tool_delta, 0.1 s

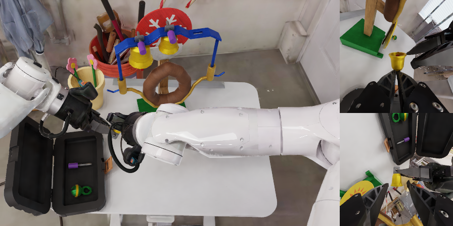R -101 707 430, -44 74 51, -83 -55 9, 44. L -134 745 431, 76 63 -17, 28 -54 -79, 5. Camera 868, 3 83 56, 100 -3 0

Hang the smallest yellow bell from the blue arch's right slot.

R501499512500500500499 L500500500500500500495
